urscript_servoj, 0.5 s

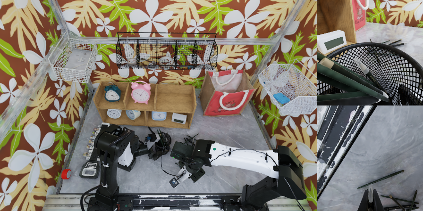R joints 66 90 66 -62 -1 -61, 114 -45 90, 0 6 -100, 80 60 3, 6. L joints -20 117 20 81 48 12, 282 66 47, 34 -92 -19, -94 -35 1, 83. Camera -124 97 872, 64 -1 -77, 0 -100 1
servoj([1.1444, 1.5735, 1.1478, -1.0858, -0.0123, -1.0635]) # right
rq_move(238) # right
servoj([-0.3575, 2.0494, 0.3475, 1.4144, 0.8320, 0.2117]) # left
rq_move(29) # left

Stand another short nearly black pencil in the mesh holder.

servoj([0.9705, 1.4339, 1.1302, -0.9034, -0.1880, -0.9410]) # right
rq_move(255) # right
rq_move(44) # left
